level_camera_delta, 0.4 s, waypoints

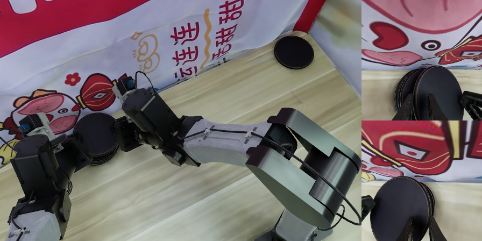R -144 745 309, -67 65 36, 72 43 55, 21. L -239 732 272, 0 62 79, 84 -43 34, 22. Camera 817, 0 92 40, 100 0 0

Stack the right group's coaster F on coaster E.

R464485502504498508499 L511523494496512493500
